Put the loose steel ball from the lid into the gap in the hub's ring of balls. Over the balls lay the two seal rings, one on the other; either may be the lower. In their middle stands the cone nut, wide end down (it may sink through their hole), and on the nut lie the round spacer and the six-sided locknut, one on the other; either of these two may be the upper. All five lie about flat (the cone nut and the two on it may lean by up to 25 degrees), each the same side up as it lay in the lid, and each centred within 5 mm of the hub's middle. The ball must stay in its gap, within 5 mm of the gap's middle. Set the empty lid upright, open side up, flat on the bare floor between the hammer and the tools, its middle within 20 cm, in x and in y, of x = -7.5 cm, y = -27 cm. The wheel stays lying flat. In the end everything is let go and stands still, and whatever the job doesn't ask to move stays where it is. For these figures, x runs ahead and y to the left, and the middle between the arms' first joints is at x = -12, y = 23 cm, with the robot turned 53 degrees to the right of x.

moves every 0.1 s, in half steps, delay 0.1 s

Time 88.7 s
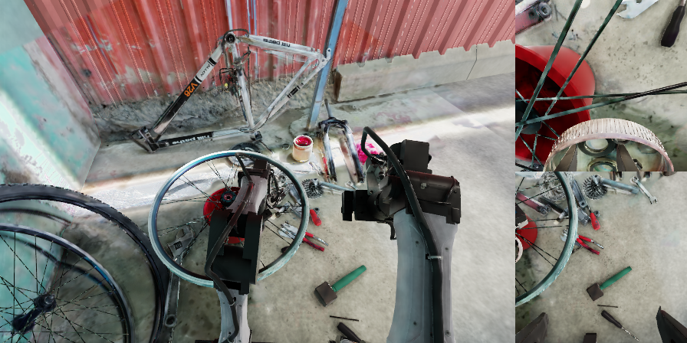C547 R563631337502587549600499496092 L494688367492599512558514419031

L503434494
L505416507510496497500
L508400519517494496500
L502396529519486496500
L499396536521480495500
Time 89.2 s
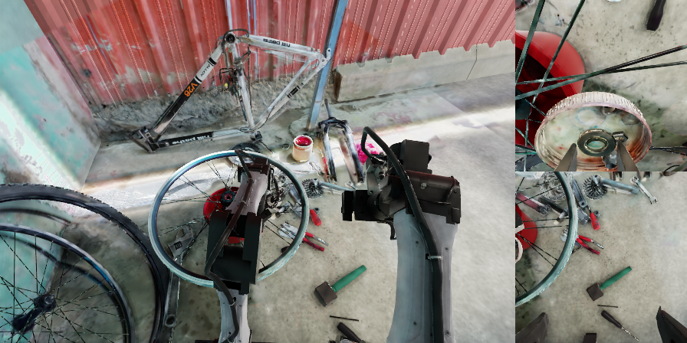C547 R563631337502587549600499496092 L493681362491600504558508419031

L485416555521466493500
L474438565517456490500
L459462571513446490500
L455472571509442489500
L459472565512440487500
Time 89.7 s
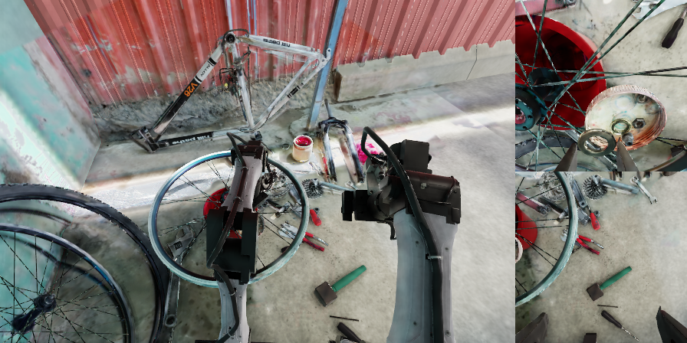C547 R563631337502587549600499496092 L487674372492599506575510435031

L462468564514440486500
L463470554514440486500
L463474550516440486500
L464480542514440486500
L465482536514438486500
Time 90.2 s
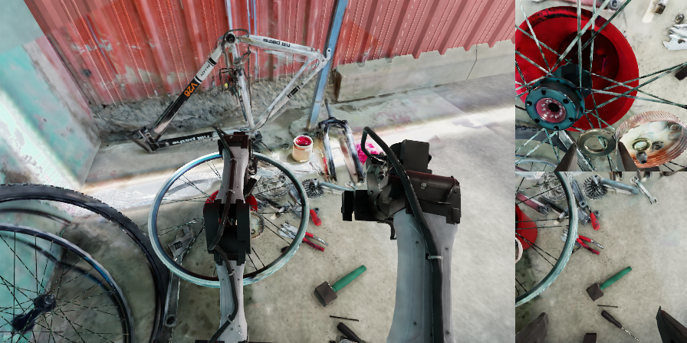C547 R563631337502587549600499496092 L479674381495600506593507464031

L463484534514438486500
L464484530514442488500
L475480523511456489500
L481484520509466491500
L488486519509474493500
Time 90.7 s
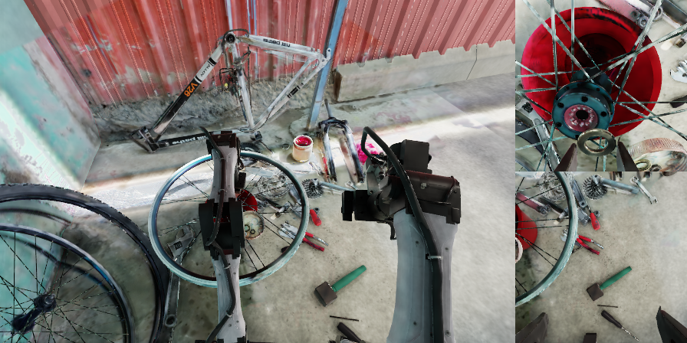C547 R563631337502587549600499496092 L473676385498600507600502493031

L488488519509478495500
L484488516509482495500
L486484516510484497500
L488486515508488497500
L492490513506490497500
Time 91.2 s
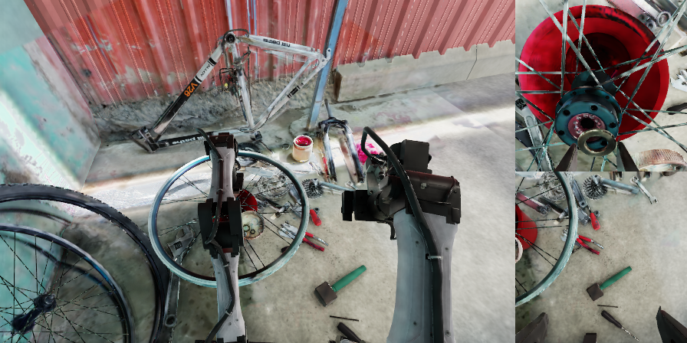C547 R563631337502587549600499496092 L471679385499600506600501500031

L492492513506492497500
L492488513508492497500
L492478515510492499500
L490478513510492499500
L492478513510492499500
L492478513510492499500
L492478513510492499500
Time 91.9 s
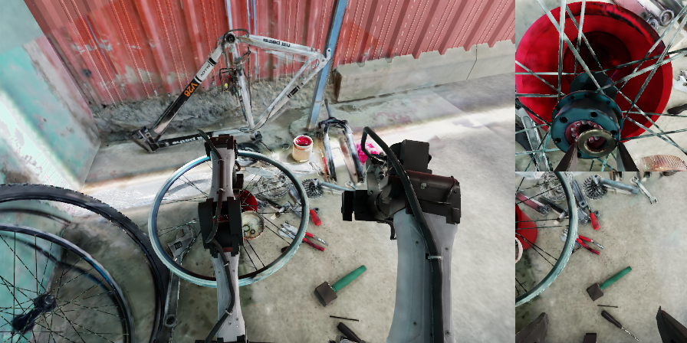C547 R563631337502587549600499496092 L472681385500600504600500501031

L492478513508494499500
L493478509508496499500
L497484506
L502496496
L502496498
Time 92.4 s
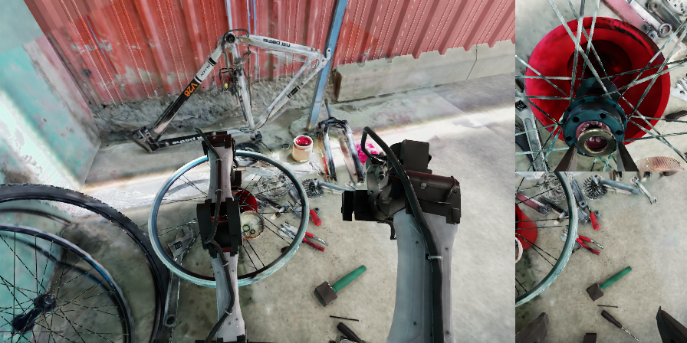C547 R563631337502587549600499496092 L470679387500600509600500504031

L502496496
L502496498
L502496498
L502496498
L500496498
L500496498
L500496498
L500496498
L502496498
L500496498
L500496498
L500496498
hold
L500496498
L502496500
L500496500
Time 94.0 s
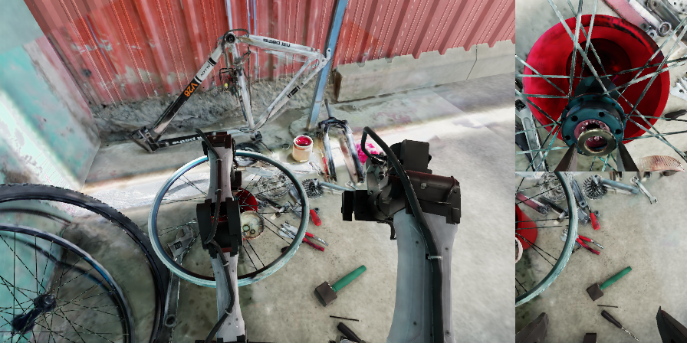C547 R563631337502587549600499496092 L470678387500600508600500504031

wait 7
L496504499498500500500
L492506497
L490506497
L492510497496500499500
L492510499
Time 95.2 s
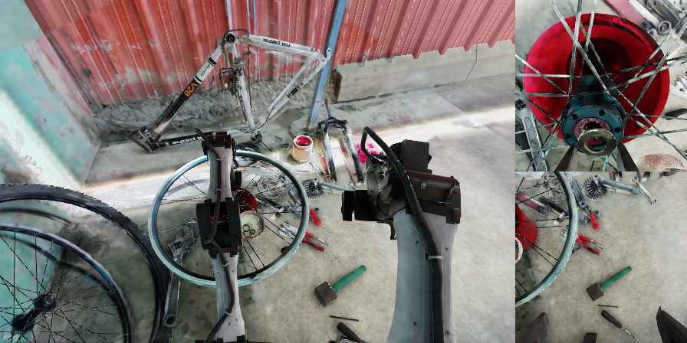C547 R563631337502587549600499496092 L470679387500600508600500503031

L492512499
L494514499496498499500
L494514499
L492512499
L492512499
L494512499
L494512499
L494512501
L496512503
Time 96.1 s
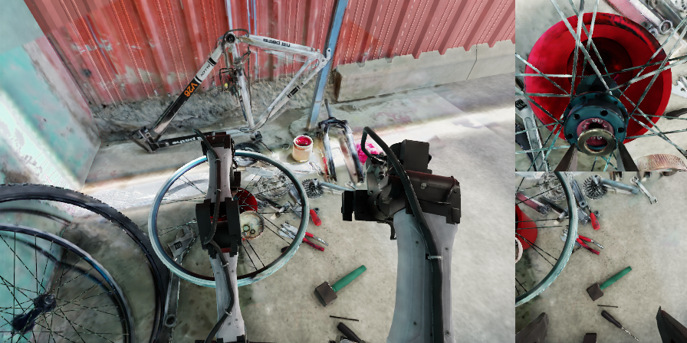C547 R563631337502587549600499496092 L469678387500600508600500503031

L498514502
L500516502
L500514500
L500510500
hold
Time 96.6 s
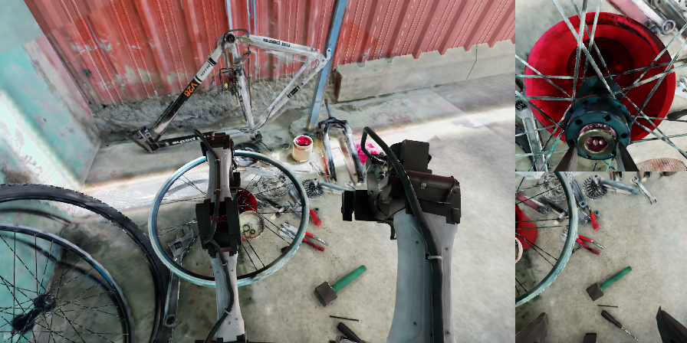C547 R563631337502587549600499496092 L469680387500600506600500504031

hold
hold
hold
L500498498500500500514
L500498498500500500507
hold
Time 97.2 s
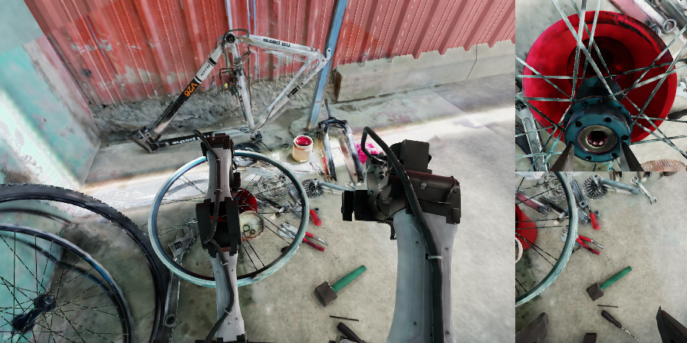C547 R563631337502587549600499496092 L469680387500600506600500504041

hold
hold
hold
hold
hold
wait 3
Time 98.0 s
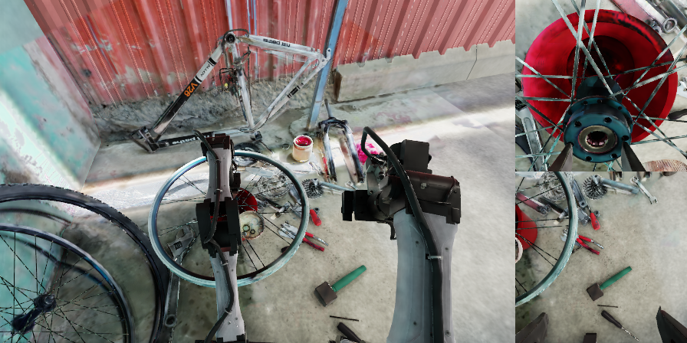C547 R563631337502587549600499496092 L469681387500600506600500504038

L500496500
hold
L500496500
L500496502
hold
hold
L500496502
L500496502
L500496502
hold
hold
L500496502
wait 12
L500496500
L500492500
L500484502504500501500
L500482502506500501500
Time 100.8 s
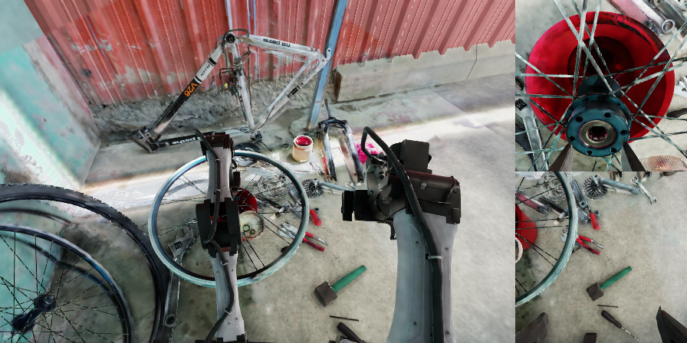C547 R563631337502587549600499496092 L469679387500600507600500504038

L500476498
L501470496506500501500
L502468498508498501500
L502466496508498501500
L517470478506494501500
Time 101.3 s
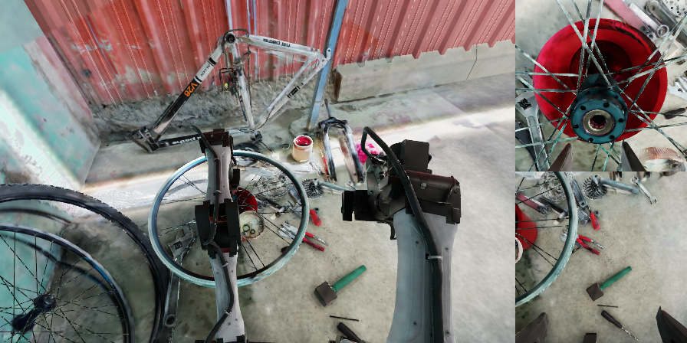C547 R563631337502587549600499496092 L469673387500599512600500504038

L529476461502490502500
L545488443498484502500
L556496437496482503500
L563512431496480503500
L557524431497478506500
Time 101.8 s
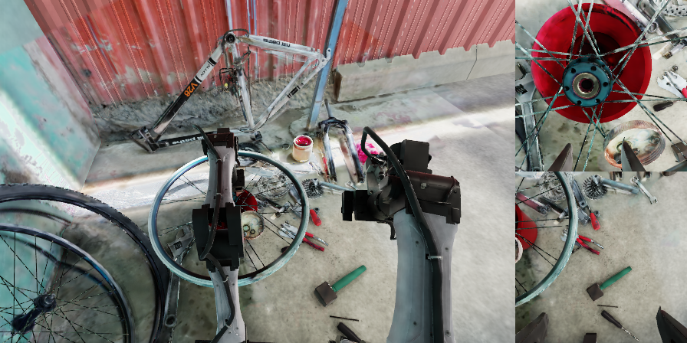C547 R563631337502587549600499496092 L476668377499599515599499511038

L548536427499476508500
L542542425499476508500
L537548428499478508500
L532548436499480508500
L522542452499484506500
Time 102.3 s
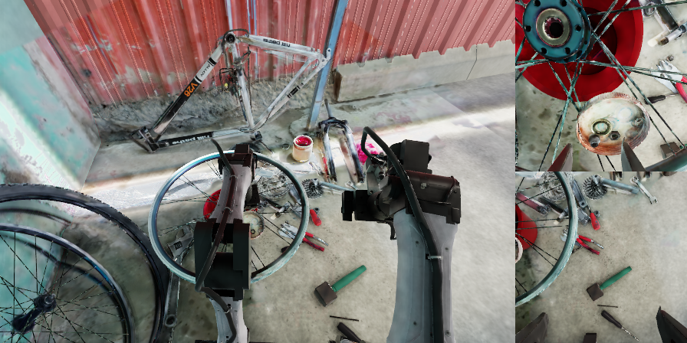C547 R563631337502587549600499496092 L486673364495598518598501521038

L512544465499488506500
L507548475499492504500
L507550477497494506500
L507542479497496506500
L504536482495498505500
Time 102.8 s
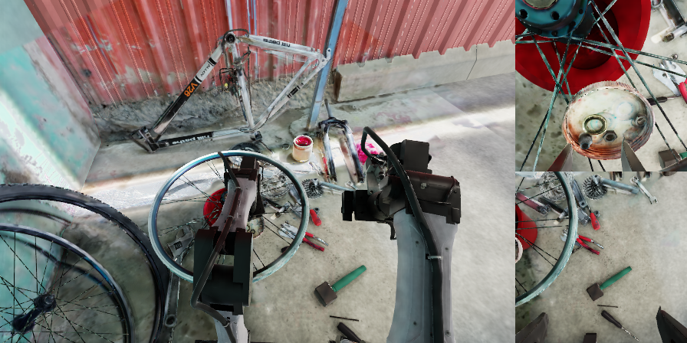C547 R563631337502587549600499496092 L487679361494598520597501526038

L502532484495498505500
L502534486495498505500
L502532486493498505500
L502532486491498505500
L502536488491498505500
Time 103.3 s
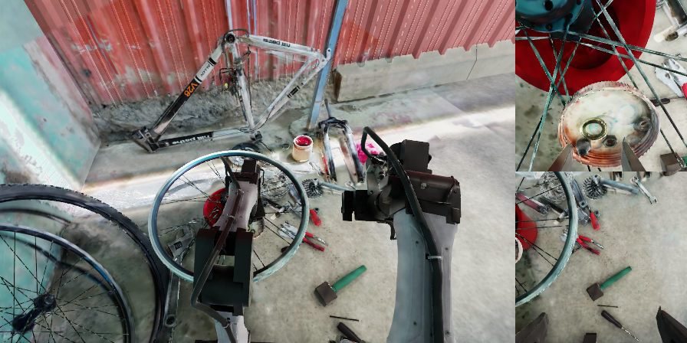C547 R563631337502587549600499496092 L487680361494598520596501527038

L502540488489500505500
L502540488489500505500
L502540488489500505500
L502538488489500505500
L502540488489500505500
L502536486491500505500
L501524490494498503500
L501510496
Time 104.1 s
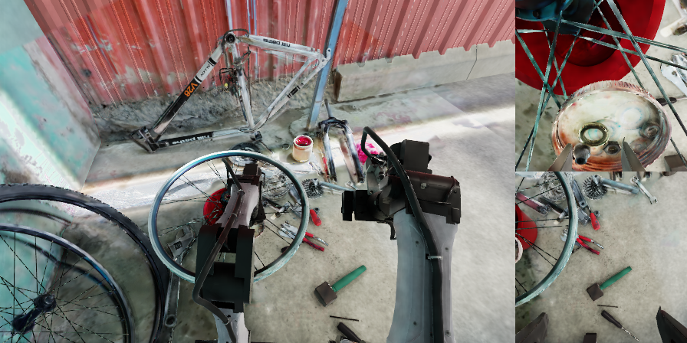C547 R563631337502587549600499496092 L487685359492598516596503526038

hold
hold
hold
hold
L496504499
L492506501498502500500
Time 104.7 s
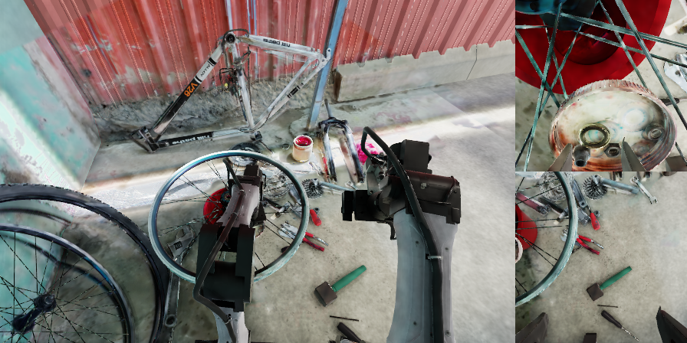C547 R563631337502587549600499496092 L487685359491598516596504527038

L492510501
L494512501496502501500
L496512501
L494510503496502499500
L494506503
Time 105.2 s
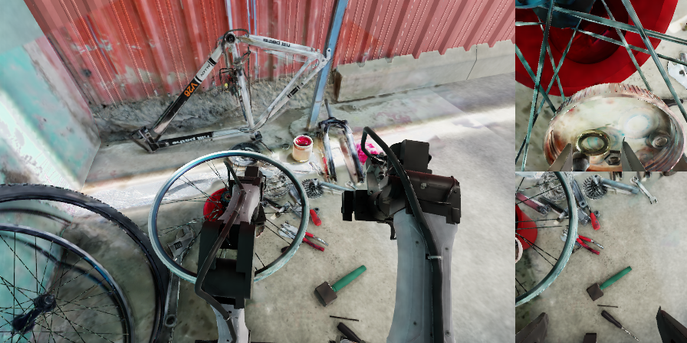C547 R563631337502587549600499496092 L487688359491599514596505527038

L496504503
L496500503
L496500503
L496500503
L496500503
L496500503
L496500503
L496500503
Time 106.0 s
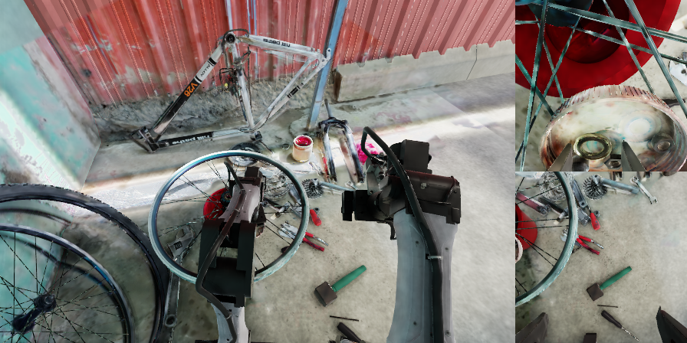C547 R563631337502587549600499496092 L487688359491599513596505527038

L496500503
L496500503
L496500503
L496500503
L496500503500500502495
L496500503500500502495
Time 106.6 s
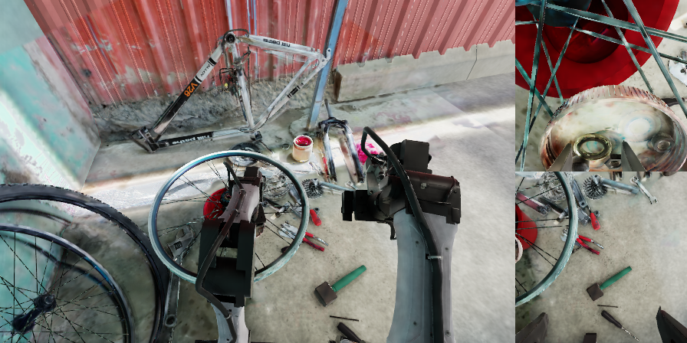C547 R563631337502587549600499496092 L487688359492599513596505526037

L498500502500500502495
L498500502500500500495
L498500502500500500495
L498500502500498500495
L498500502500498500495
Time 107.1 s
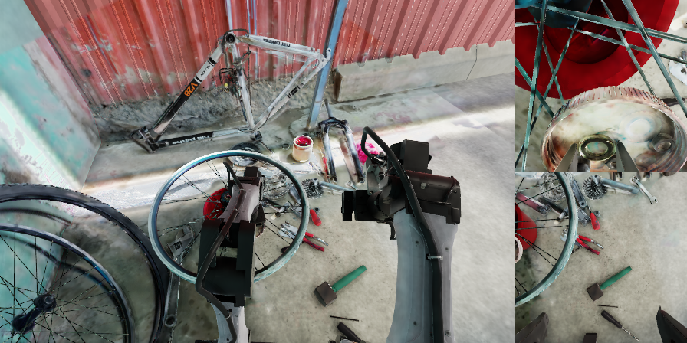C547 R563631337502587549600499496092 L487688359492599513597505526029

hold
hold
L498500502500500500508
hold
hold
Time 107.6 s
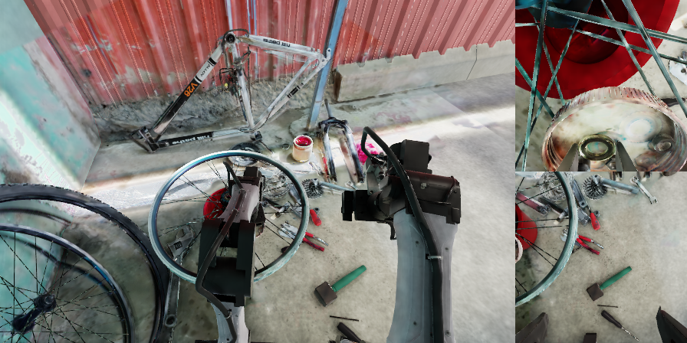C547 R563631337502587549600499496092 L487688359492599513597505526029

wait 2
L500498502
L499494504502498500500
L501484504506498501500
L501474504508498501500
L501466504506500501500
L504456502
L503448504506500501500
L505446505506500501500
L505446505508500499500
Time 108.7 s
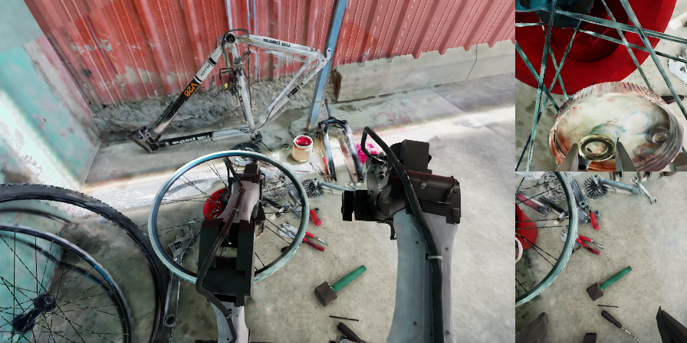C547 R563631337502587549600499496092 L487685359491599512597505526029

L507446505508500499500
L508446501506500499500
L508442503508500499500
L510442503508500499500
L510444503508500499500
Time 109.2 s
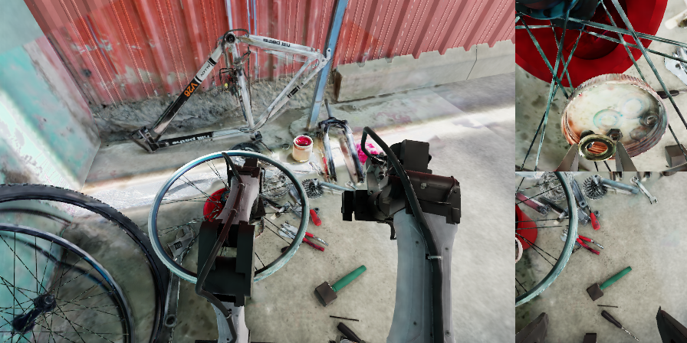C547 R563631337502587549600499496092 L487679359491599510597506525029

L504444515508502499500
L501444526508504499500
L488456549506508497500
L476470563502512496500
L469480569501514494500
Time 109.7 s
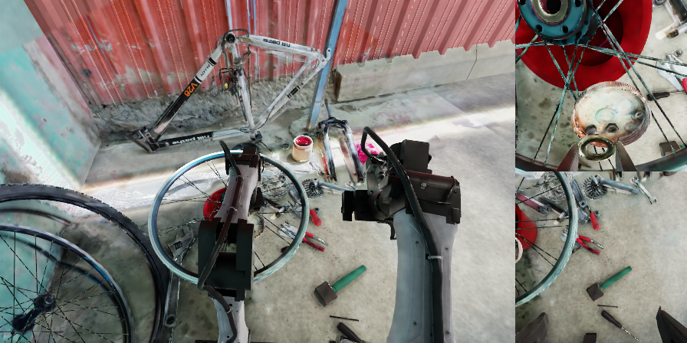C547 R563631337502587549600499496092 L484672366491599512597506524029

L471482571501516494500
L471482569501520492500
L469486569503522492500
L482488544505518493500
L486492534505518493500
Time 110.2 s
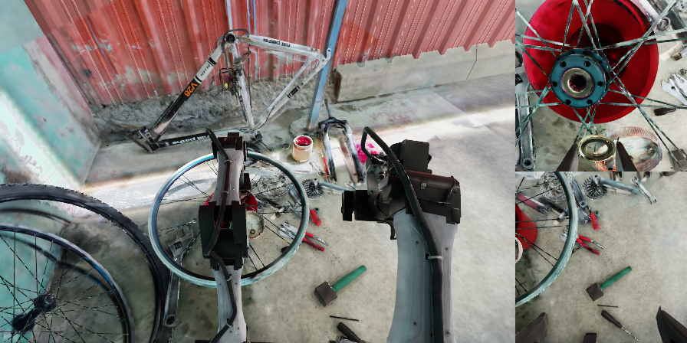C547 R563631337502587549600499496092 L475673380494599510599505516029

L486490530503518492500
L484492534505518493500
L489494523503514492500
L496498514503512494500
L502496512505510495500
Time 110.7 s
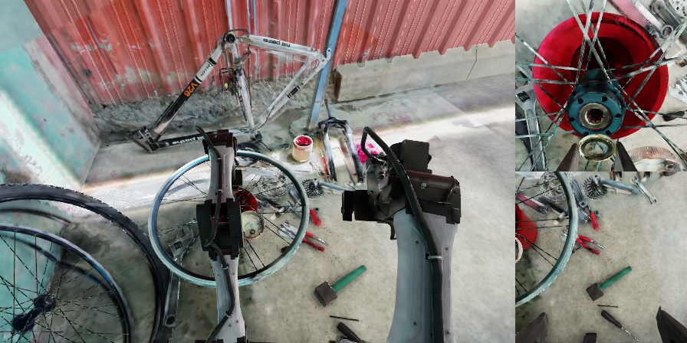C547 R563631337502587549600499496092 L470675386497600509600502508029

L503498510503508494500
L500498512505506495500
L503498510503504494500
L505498507503502494500
L509502505501502496500
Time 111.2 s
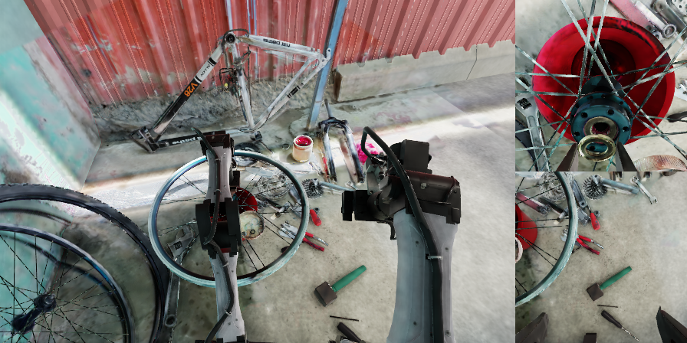C547 R563631337502587549600499496092 L468678387498600509600502505029

L510500501
L510496501
L510490501
L510486501
L510486501
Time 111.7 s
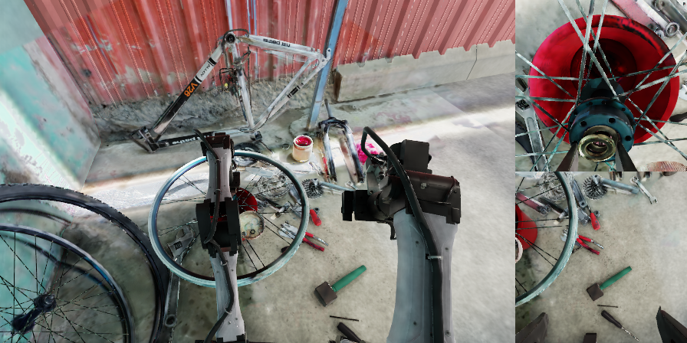C547 R563631337502587549600499496092 L468680387498600507600501505029

L510486501
L510486501
L510486501
L508486501
L508488501
L506488501
L504488501
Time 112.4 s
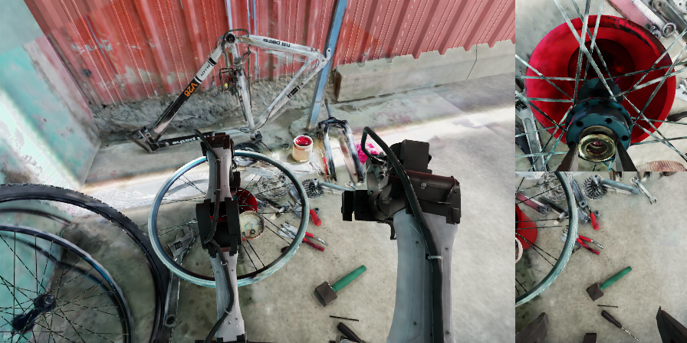C547 R563631337502587549600499496092 L469680387500600508600500505029

L504488501
L504488501
L502488500
L500488500
L500488500
L500488500
L500490500
L500492500
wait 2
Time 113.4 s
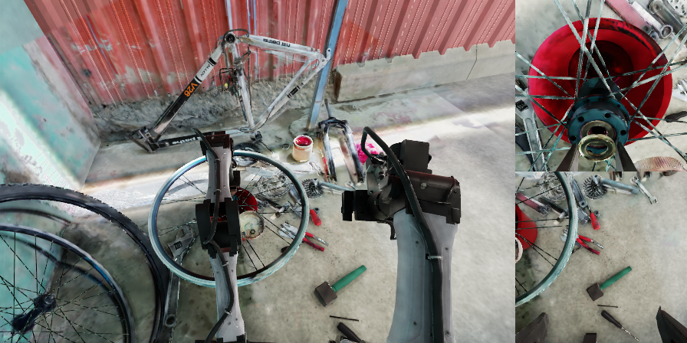C547 R563631337502587549600499496092 L469678387500600509600500505029

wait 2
L500504500
L500506502
L500510500
L500512500496500499500
L500514500
L500516502
L500522502
L500524498
L500524498
L500524498
L500524498
L500524498
L500524498
L500522498
L500522498
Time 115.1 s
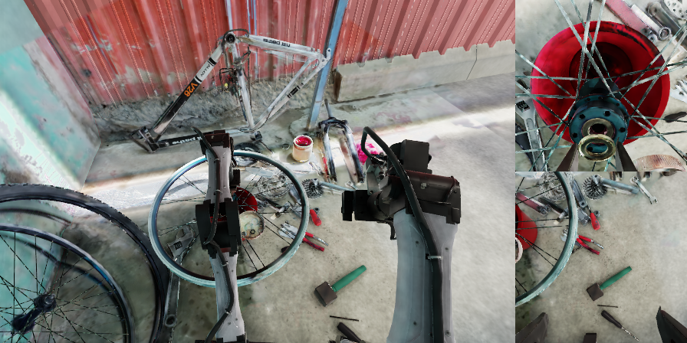C547 R563631337502587549600499496092 L469677388500600510600500505029

L500520498
L500512498
L500504498
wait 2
L500506500
L500506500
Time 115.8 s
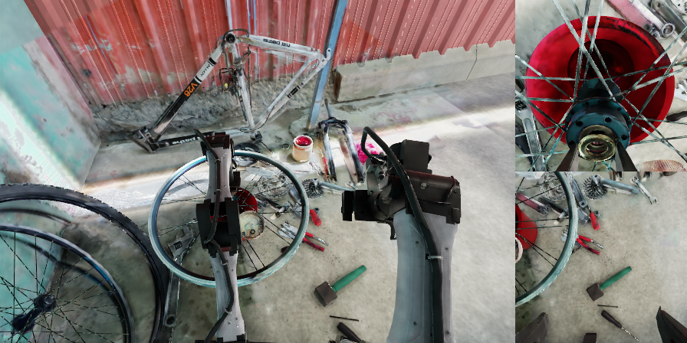C547 R563631337502587549600499496092 L469680387500600507600500505029

L500504502
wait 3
L499498504
L501498506
L501498506
L499498506
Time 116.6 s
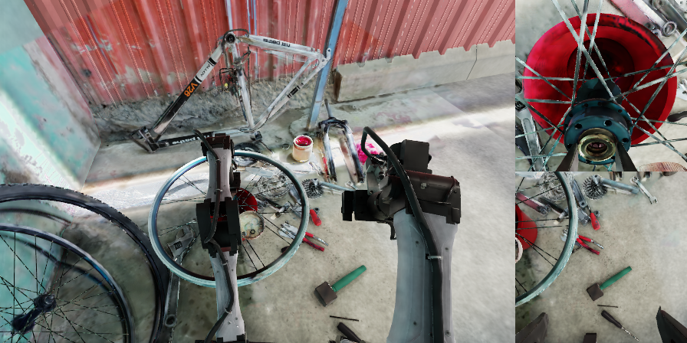C547 R563631337502587549600499496092 L469681387500600507600500505029

L499498504
L499498504
L501498504
L499498504
hold
hold
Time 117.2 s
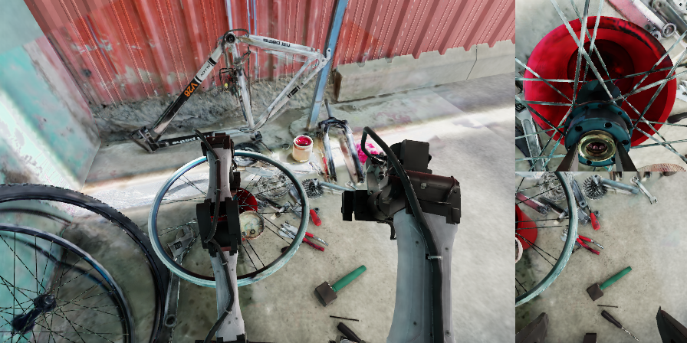C547 R563631337502587549600499496092 L469681388500600507600500505029

hold
L500496500
L500496500
L500496500502500500514
L500496498500500500508
L502496498
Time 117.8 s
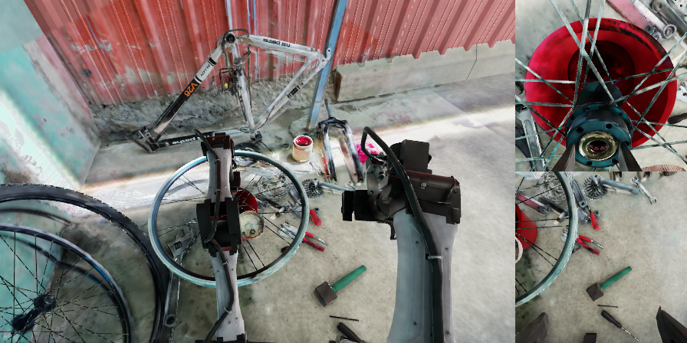C547 R563631337502587549600499496092 L469681388499600508600500505039

L502496498
L502496500
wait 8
L500496500
L500490500504500501500
L500484502
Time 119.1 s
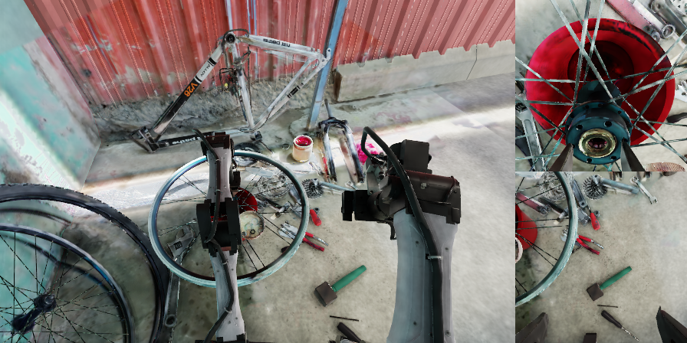C547 R563631337502587549600499496092 L469680388500600508600500505038

L500476498506500501500
L500466498508502501500
L501456496510502501500
L503448494512504502500
L503440492514504502500
L516438472511516505500
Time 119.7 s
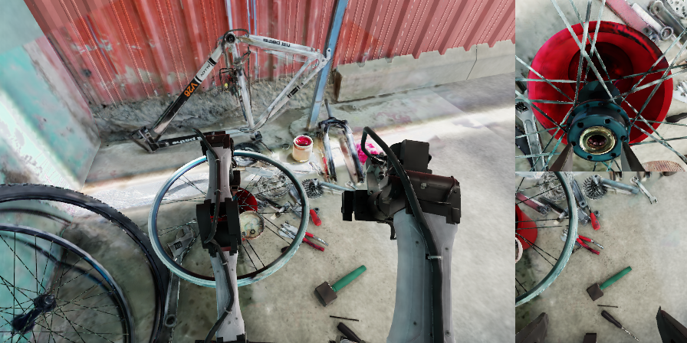C547 R563631337502587549600499496092 L469677388500599510600500505038

L528444451505528507500
L539452430501540510495
L540460424500544514495
L536474420500546514495
L531484417502546516495
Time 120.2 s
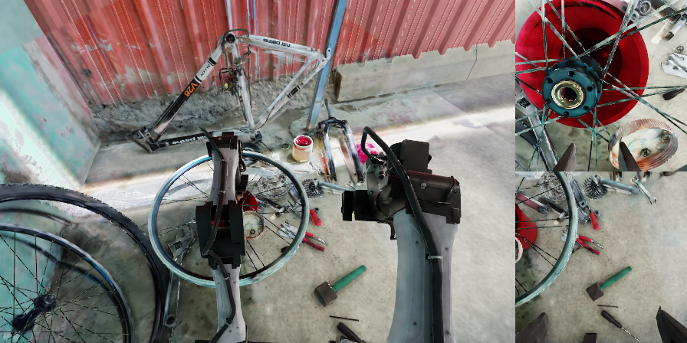C547 R563631337502587549600499496092 L478672377499600510599502483032

L527496417504544517495
L525504414504544517495
L522508418504542517495
L517510426504538515495
L509508443504530513495
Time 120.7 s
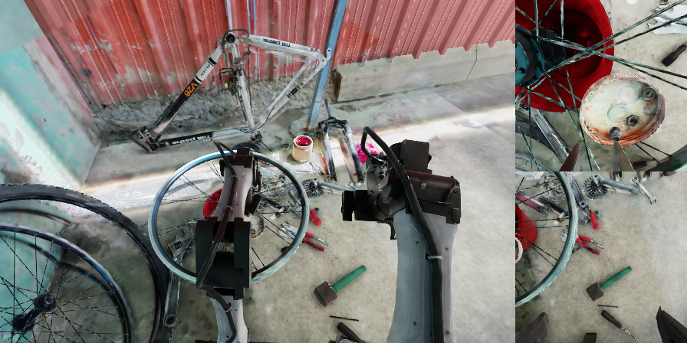C547 R563631337502587549600499496092 L486675361496599512590509457024

L501514458507520509500
L498520467509512507500
L498522469507508507500
L497512475505504507500
L494508483503504504500
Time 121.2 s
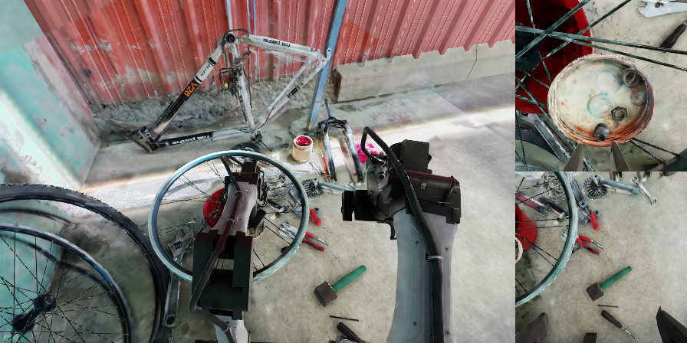C547 R563631337502587549600499496092 L488680356495599515586512450021

L492508487503502504500
L492510487
L492508485
L492508487501502504500
L491510491499502506500
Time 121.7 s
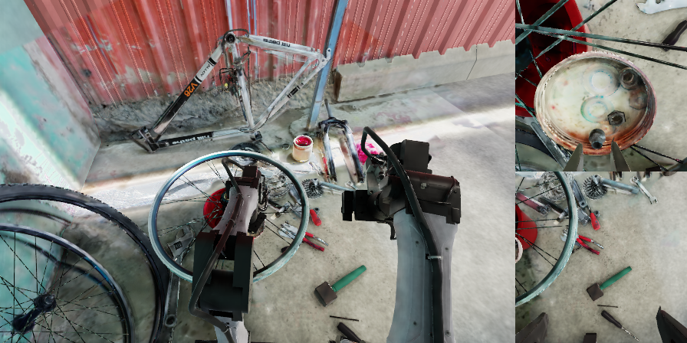C547 R563631337502587549600499496092 L488683356494599515585512450021

L491510491
L491510491
L491510491
L491510489
L491510489
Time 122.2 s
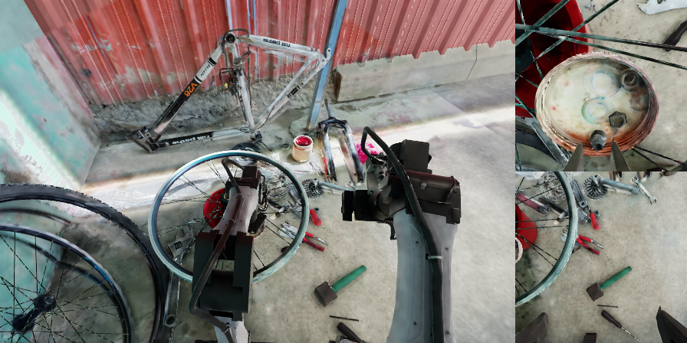C547 R563631337502587549600499496092 L488683356494599516585513450021

L491510489
L491510489
L493506491
L495500495
L498496498
L498496500
